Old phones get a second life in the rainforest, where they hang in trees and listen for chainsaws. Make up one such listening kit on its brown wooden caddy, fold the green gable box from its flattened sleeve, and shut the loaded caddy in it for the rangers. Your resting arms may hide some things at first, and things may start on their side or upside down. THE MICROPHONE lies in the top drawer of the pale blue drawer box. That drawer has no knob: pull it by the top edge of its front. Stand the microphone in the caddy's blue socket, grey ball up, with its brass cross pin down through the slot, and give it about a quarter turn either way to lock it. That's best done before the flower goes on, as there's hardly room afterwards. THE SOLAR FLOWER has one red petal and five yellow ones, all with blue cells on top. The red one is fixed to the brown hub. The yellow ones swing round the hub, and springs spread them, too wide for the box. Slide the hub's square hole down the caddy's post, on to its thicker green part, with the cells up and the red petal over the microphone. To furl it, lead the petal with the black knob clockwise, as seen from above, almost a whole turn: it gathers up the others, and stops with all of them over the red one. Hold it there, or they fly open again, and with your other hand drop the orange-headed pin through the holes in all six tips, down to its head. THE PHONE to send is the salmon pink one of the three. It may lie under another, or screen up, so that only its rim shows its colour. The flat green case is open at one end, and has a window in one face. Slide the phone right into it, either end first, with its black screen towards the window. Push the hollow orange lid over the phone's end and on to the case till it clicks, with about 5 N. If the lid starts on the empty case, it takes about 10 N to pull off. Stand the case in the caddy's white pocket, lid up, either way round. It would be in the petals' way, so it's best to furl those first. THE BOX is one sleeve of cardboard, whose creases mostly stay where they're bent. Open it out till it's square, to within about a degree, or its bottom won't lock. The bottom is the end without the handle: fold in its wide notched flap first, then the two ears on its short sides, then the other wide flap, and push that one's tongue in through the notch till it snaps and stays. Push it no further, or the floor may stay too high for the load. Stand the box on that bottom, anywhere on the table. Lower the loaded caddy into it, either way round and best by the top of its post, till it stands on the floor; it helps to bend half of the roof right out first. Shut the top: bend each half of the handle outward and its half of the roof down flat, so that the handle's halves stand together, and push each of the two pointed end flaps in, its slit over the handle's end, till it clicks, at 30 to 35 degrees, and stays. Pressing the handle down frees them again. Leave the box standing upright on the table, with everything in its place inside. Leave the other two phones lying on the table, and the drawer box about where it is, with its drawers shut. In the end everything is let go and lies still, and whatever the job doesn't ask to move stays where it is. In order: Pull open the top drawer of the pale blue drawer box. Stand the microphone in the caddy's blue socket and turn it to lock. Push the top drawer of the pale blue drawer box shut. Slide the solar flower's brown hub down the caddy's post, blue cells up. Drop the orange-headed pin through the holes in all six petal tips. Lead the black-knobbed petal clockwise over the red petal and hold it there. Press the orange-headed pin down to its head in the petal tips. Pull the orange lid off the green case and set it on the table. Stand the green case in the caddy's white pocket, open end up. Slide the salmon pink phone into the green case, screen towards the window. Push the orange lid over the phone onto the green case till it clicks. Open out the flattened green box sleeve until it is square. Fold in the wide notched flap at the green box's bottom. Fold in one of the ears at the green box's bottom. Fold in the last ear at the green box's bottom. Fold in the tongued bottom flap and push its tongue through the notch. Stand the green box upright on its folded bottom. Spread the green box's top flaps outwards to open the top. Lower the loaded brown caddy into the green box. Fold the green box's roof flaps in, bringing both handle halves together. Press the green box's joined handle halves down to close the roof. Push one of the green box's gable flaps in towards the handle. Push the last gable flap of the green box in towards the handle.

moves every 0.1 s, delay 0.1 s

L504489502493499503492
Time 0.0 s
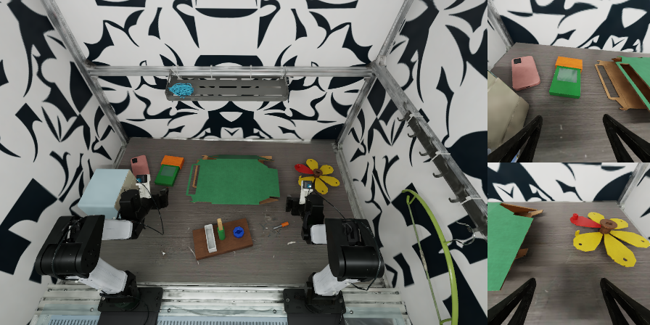C551 R561714374501550587600501498091 L410709379510545589599489494091

L508478503487498506492
L509461504482498509484
L506455500479497510484
L498466488472496511484
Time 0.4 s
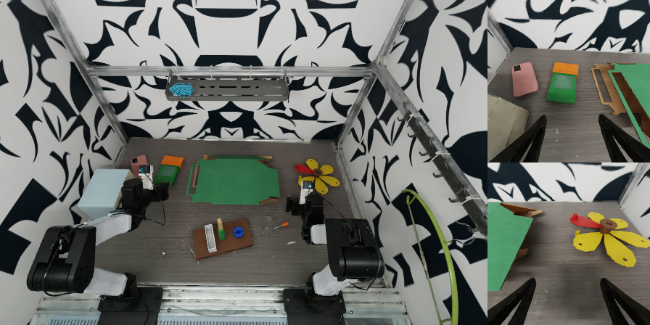C551 R561714374501550587600501498091 L414697383508550586600492495075

L493478476467495512484
L485484469465495513484
L480482465466496513484
L473485465467496513486
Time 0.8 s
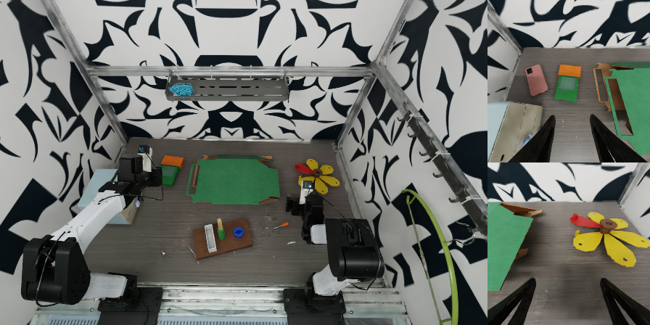C551 R561714374501550587600501498091 L413682383499567574600501500051

L468492465466496512492
L459502466466496512500
L454505466466495511500
L453509468468496509500
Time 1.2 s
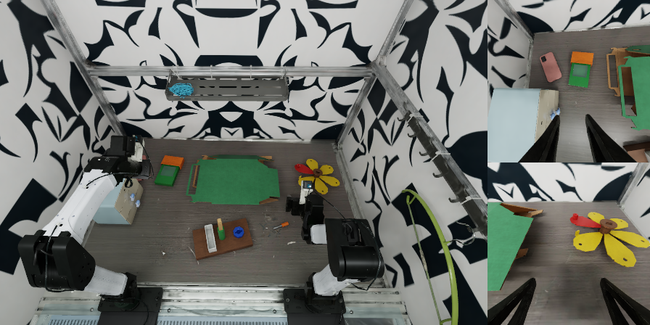C551 R561714374501550587600501498091 L404674379488583555599512503040

L456510471471497508500
L464510474476499506500
L471510477480500505500
L476508481484500503500
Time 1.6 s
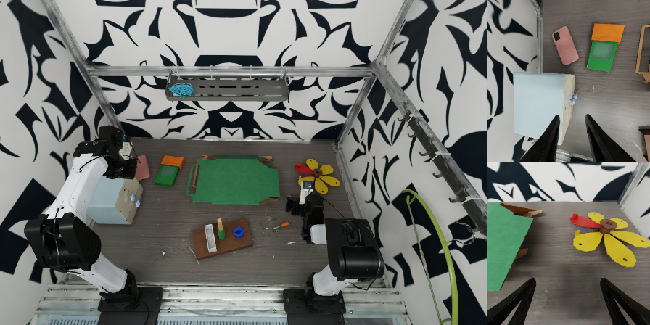C551 R561714374501550587600501498091 L391676374480592533598520504040

L479506485487500503500
L482505488490500502500
L486503490491500502500
L488502491492500502500
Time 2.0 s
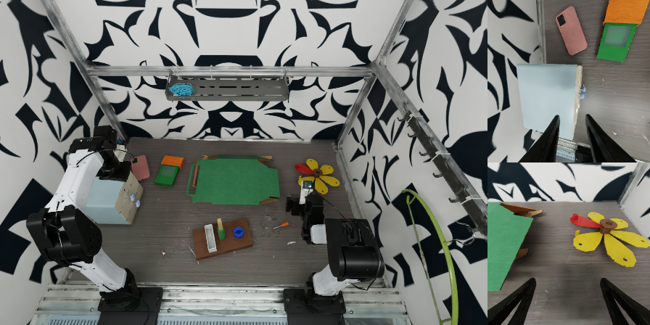C551 R561714374501550587600501498091 L385678372478595523597522502040

L488502493493500502500
L488503492493499502500
L487503492493499502500
L489502493494499501500
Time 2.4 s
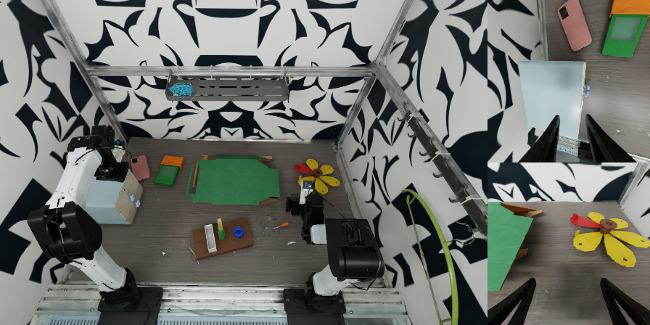C551 R561714374501550587600501498091 L382679371476595519597524501040

L492500494495500501500
L495500494496500501500
L497499494497500501500
L497500495497500501500
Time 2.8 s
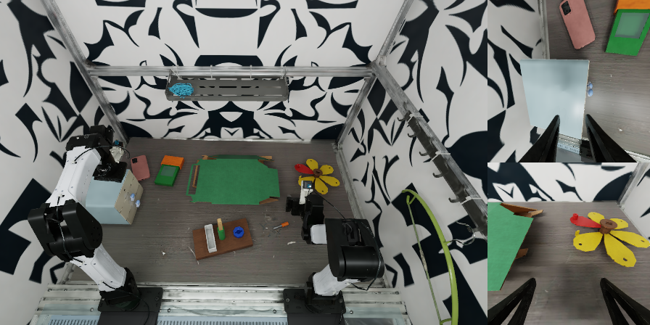C551 R561714374501550587600501498091 L381679371476596517597524501040

L497500495497500500500
L497500496
L498500497
L499500498
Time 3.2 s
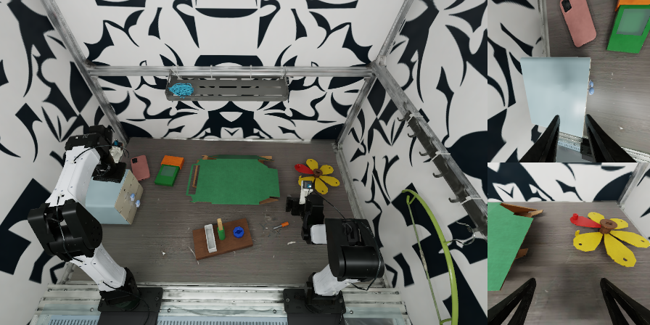C551 R561714374501550587600501498091 L380679370476596515597525501040

hold
hold
hold
hold
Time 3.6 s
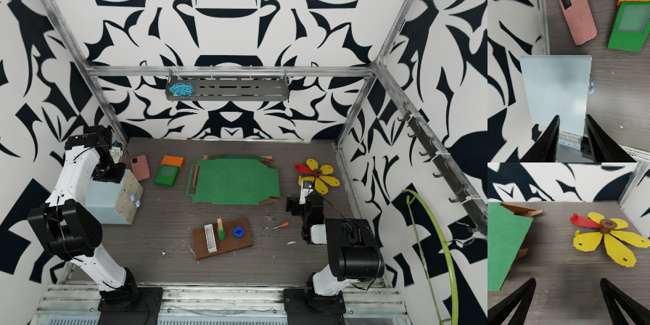C551 R561714374501550587600501498091 L380679369476596514597525500040

L499505501501500501500
L498510502502500501500
L497516503
L497518503503501500500
L497511503504501501500
L498504504504501501500
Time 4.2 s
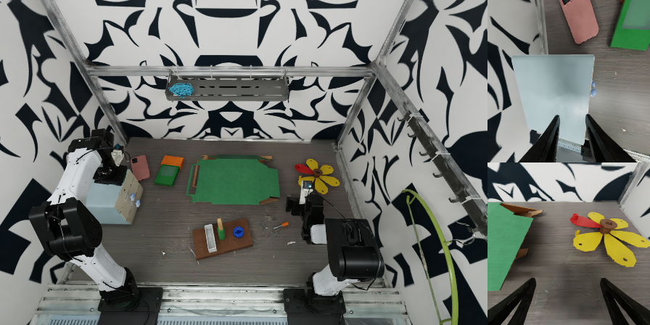C551 R561714374501550587600501498091 L379684369475596513597525500040

L500500503504501500500
L501501502504500500500
L501503501503500500500
L501505499
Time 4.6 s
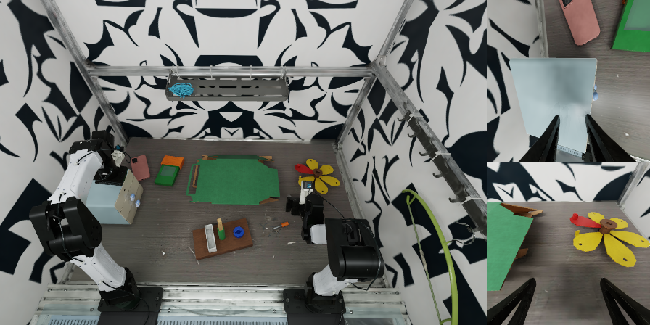C551 R561714374501550587600501498091 L378686370475596515597525500040

L502507500
L502510499
L503507499
L503503499503501499500
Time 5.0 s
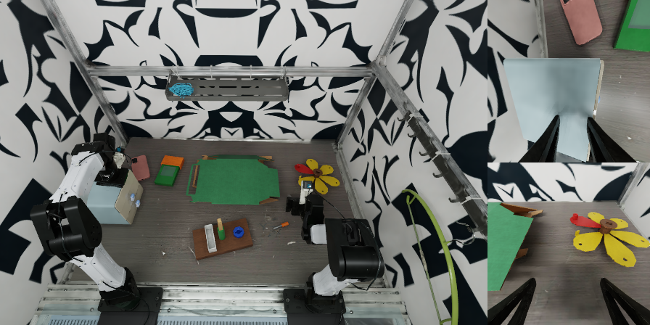C551 R561714374501550587600501498091 L378688370474595515597526500040

L505503499
L506503499
L507502499
L508503499
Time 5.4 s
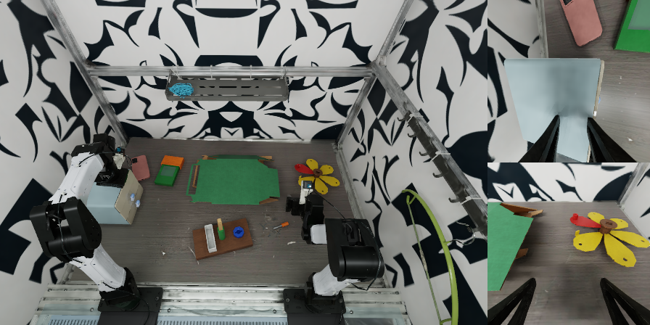C551 R561714374501550587600501498091 L378688371474595516596526500040

L509503499
L509503498
L509503498
L510503498
L511502498
L512503498
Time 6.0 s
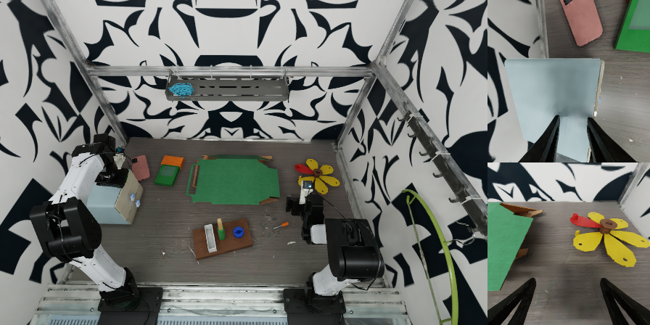C551 R561714374501550587600501498091 L378688371473595516596527500040

L513502498
L513502497
L514502497
L514502497501500497500
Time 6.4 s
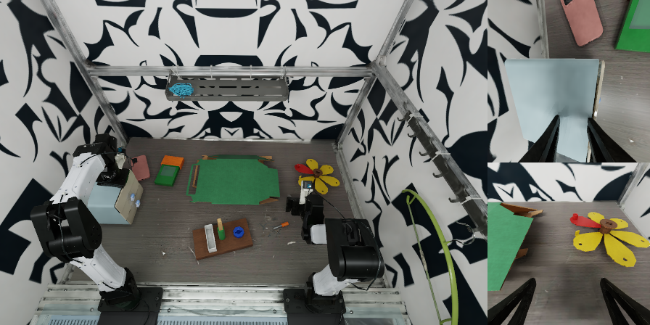C551 R561714374501550587600501498091 L378688371472595516596528500040

L517502497501500497500
L519502497501500497500
L521502496501500497500
L521502496501499497500
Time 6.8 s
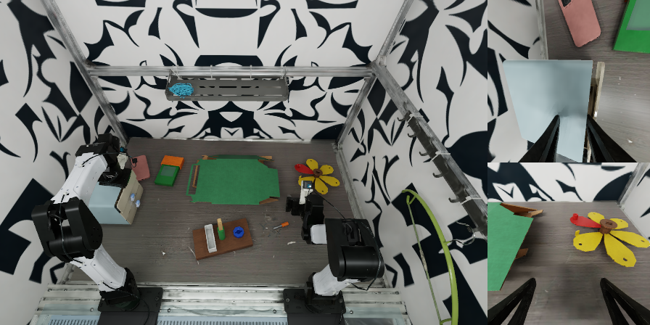C551 R561714374501550587600501498091 L380688371472594516596529500040

L520502495501499497500
L520502495501499496500
L517502494501499496500
L515502494500500496500
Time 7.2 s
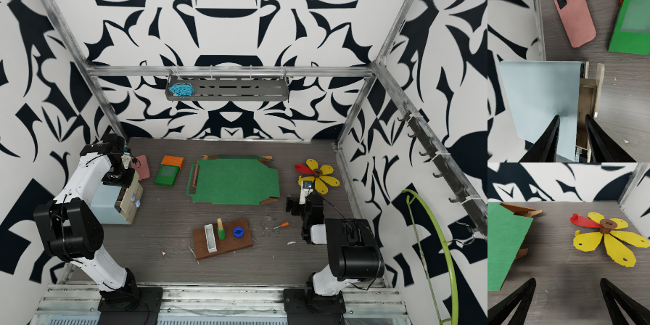C551 R561714374501550587600501498091 L383688371471594517596529500040

L513502494500500496500
L512502494500500496500
L512502494500500496500
L512502494500500496500
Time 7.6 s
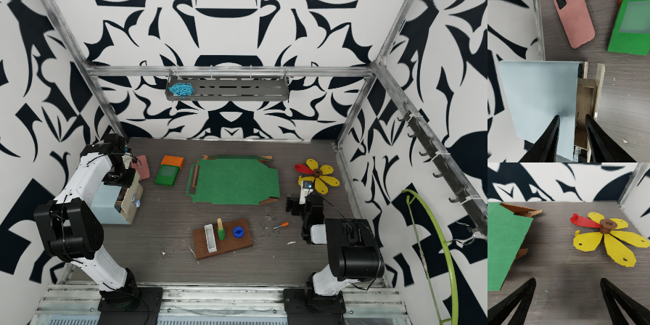C551 R561714374501550587600501498091 L384688371471594517596529501040

L511502494500500497500
L508502496
L505502498
L502502499
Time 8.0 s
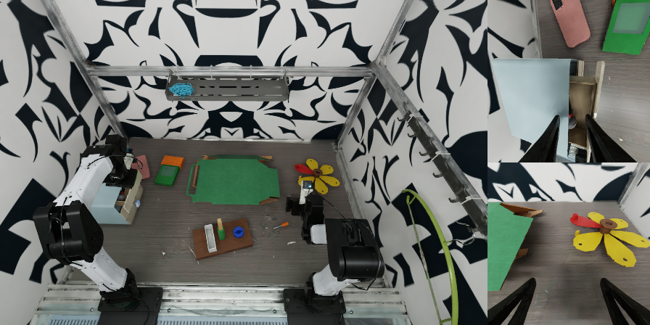C551 R561714374501550587600501498091 L386688370473595518596527501040

L501502499
L501502499
L501502499
L501502499
L501502499
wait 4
L507502499
L513502499
L519502498
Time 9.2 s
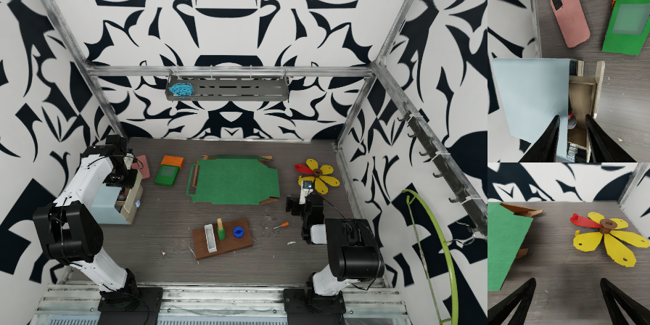C551 R561714374501550587600501498091 L387688370473595518596527501040

L519501498
L514497501
L511495502503498503500
L511494503503498503500
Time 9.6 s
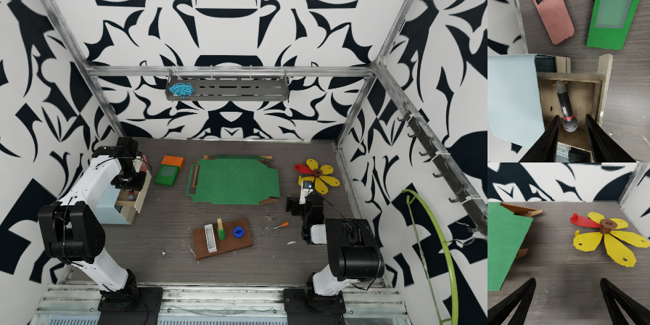C551 R561714374501550587600501498091 L395691369477596516597523498040

L510494503503498504500
L510492504504498504500
L509492504504498504500
L505492504504498504500
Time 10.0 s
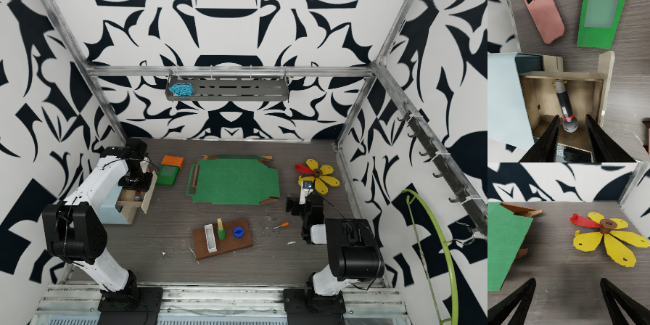C551 R561714374501550587600501498091 L401691368478596515597523498040

L500491505504498504500
L491484505504498504500
L484476505504499504500
L484465505504499504500
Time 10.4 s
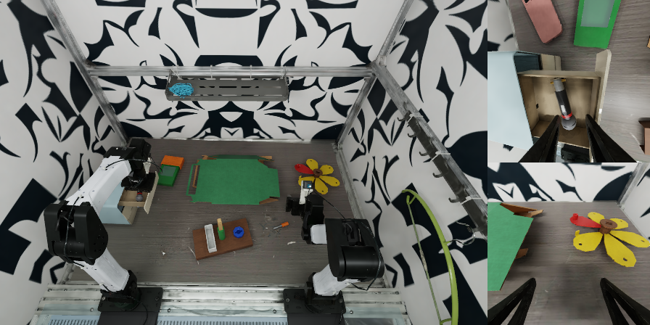C551 R561714374501550587600501498091 L403691367477596515597523499040

L487456507505500504500
L490463508505500504500
L490474506504501504500
L489485504503500505500
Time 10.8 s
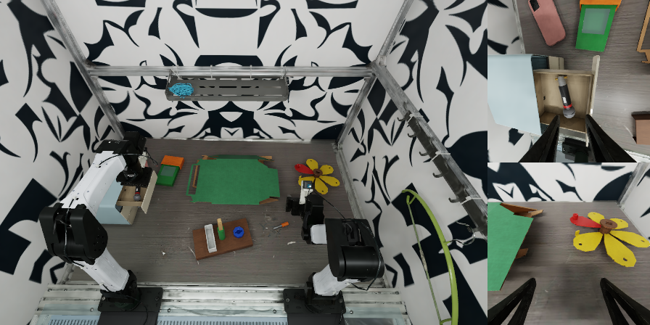C551 R561714374501550587600501498091 L403684368479597516598521500040

L489487505503500505500
L488487508505500506500
L488486509505500506500
L489487509505500506500
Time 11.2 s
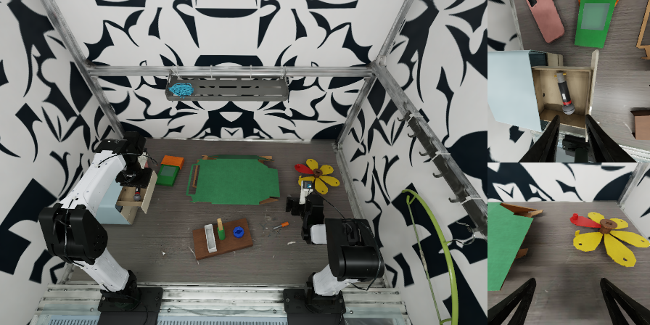C551 R561714374501550587600501498091 L403683367479597514598521499040

L490489507504500505500
L492495504502500503500
L495498502
L498499502
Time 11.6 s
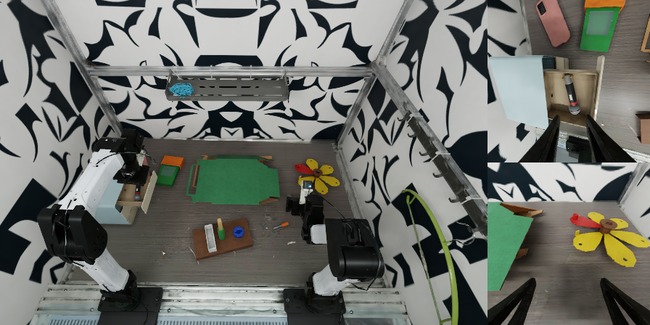C551 R561714374501550587600501498091 L400681368476596517597525499040

L501499502
L501499502
L501499502
L502499501
L501500501
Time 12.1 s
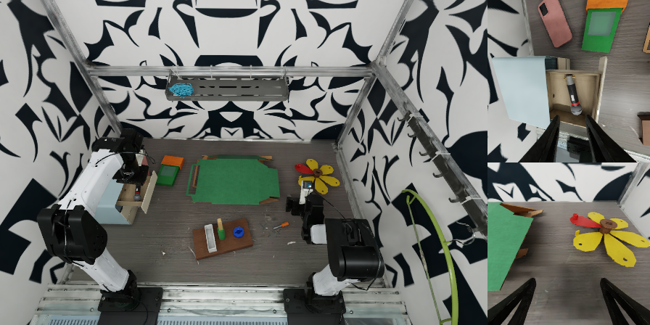C551 R561714374501550587600501498091 L400680369475595517597526499040

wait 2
L497502500502496495493
L493503501503492491493
L492507501504489487500
L494510501503488486500
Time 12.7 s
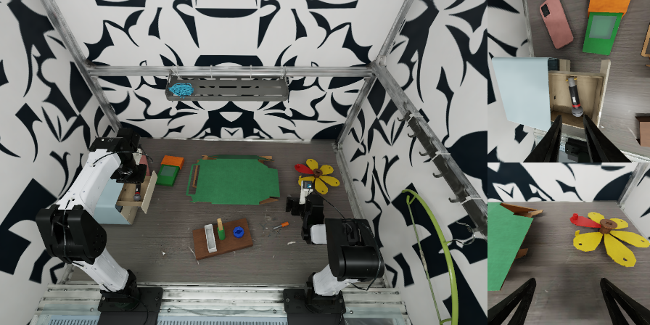C551 R561714374501550587600501498091 L398680369478596518598522503034

L500511501503490487500
L504513500502492488500
L505515500501493489500
L505515500500493489500
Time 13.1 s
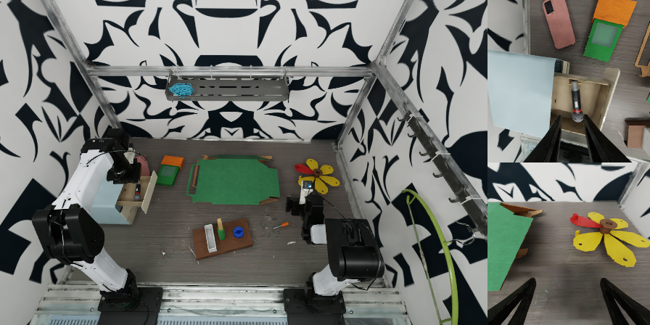C551 R561714374501550587600501498091 L396682371486597520598511513034

L504514500500493490500
L504513500500494491500
L504513498499496493500
L504511497498497495500
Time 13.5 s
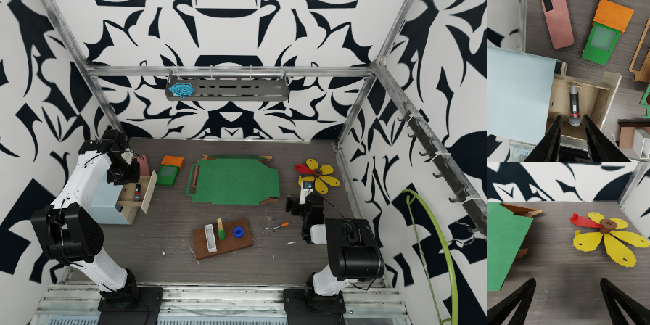C551 R561714374501550587600501498091 L395684371492597521598504519034

L504510497498498496500
L503509496498498497500
L502509496497498498500
L502508496498499498500
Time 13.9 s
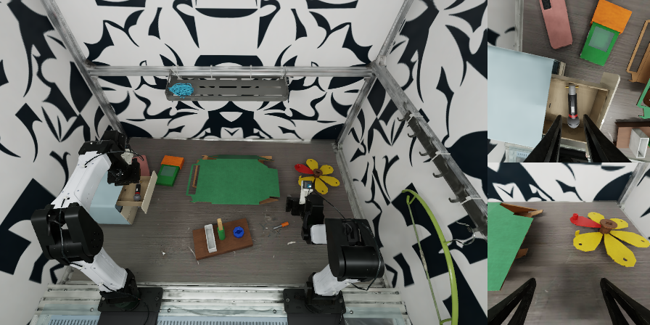C551 R561714374501550587600501498091 L396685371494597521598502520034

L501505498
L500504498
hold
hold
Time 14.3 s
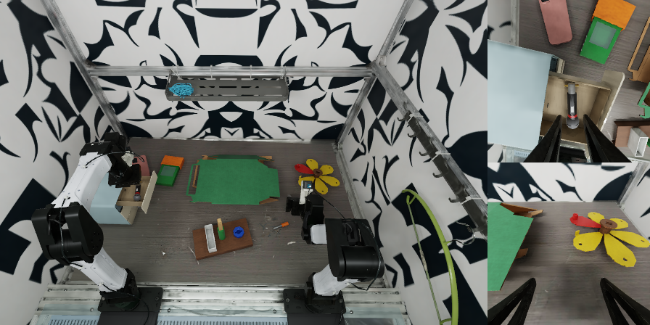C551 R561714374501550587600501498091 L396686371495598520598501521034

hold
hold
R495486498503498499460 L500506503502500501500
R490471495506495499460 L500513505505499501500
R487459493509494498474 L500517506507499502500
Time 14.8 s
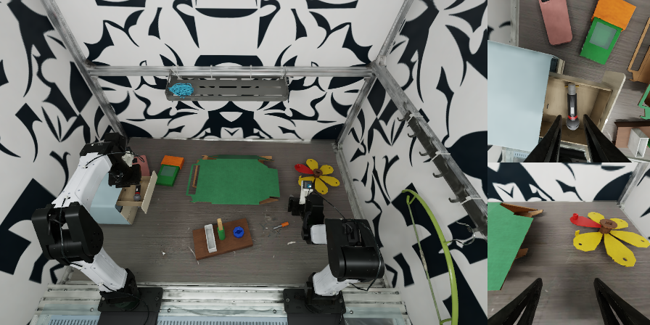C551 R561713374501549587600501498062 L396688371495598520598501521034

R478459489510491497495 L499513509508499502500
R470470484507489497500 L499506513509500502500
R468480481505488496500 L499503515508500501500
R466483481504488495500 L500501511506500501500
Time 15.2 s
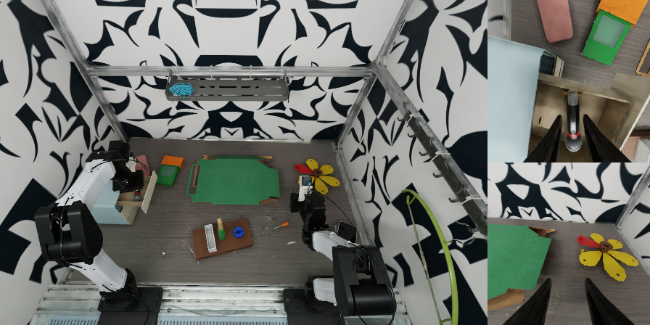C551 R555697372495537593600499506047 L396695371495597522598500522034

R464483482505489495500 L500500508505500501500
R463485482505489494500 L500501506503500501500
R464487481506490494500 L500500504
R466488481506491493500 L500498503
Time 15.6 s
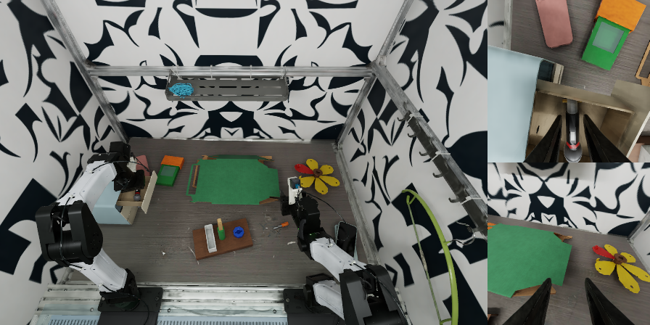C551 R541690368482530594598494520047 L396696373494597525598500522034

R467488482506491494500 L500498502
R468486482507492494500 L500498502501500501466
R469485482507492494500 L500498501501500501466
R469484481507492494500 L500498501501500501484
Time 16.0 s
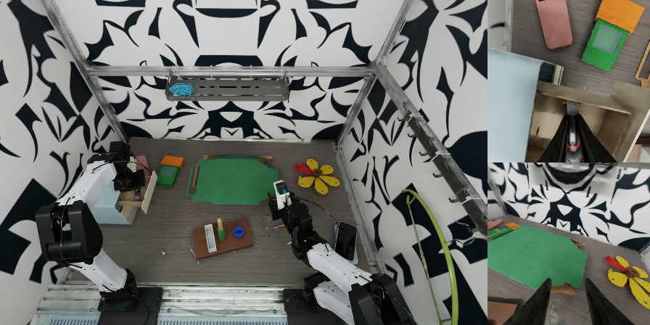C551 R528685363471524593594488532047 L396696373494596526598500522017

R470482481508493494500 L501499501501500501483
R471479481508493495500 L501499501501501500483
R471477482509493495500
R467469479510491496500 L501484500
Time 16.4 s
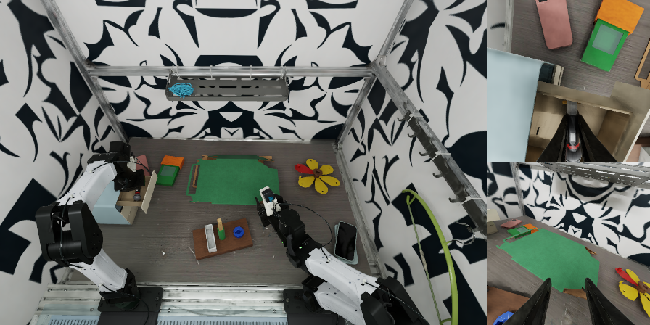C551 R517681356461520590588480542047 L396696374494596526598500522017

R461460476512490496500 L502469500
R462459476513490496500 L510458496500499497490
R466462478512491496500 L518453492500498495490
R472470481510493496500 L525458485497498492490
